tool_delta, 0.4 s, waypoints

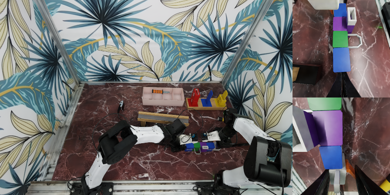R 405 816 341, -5 100 0, 1 0 100, 52. L 217 828 323, 61 79 -2, -2 -1 -100, 3. Camera 865, 1 77 63, 100 -1 0

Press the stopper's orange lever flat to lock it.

R500487501499501498480 L499500500500500500497
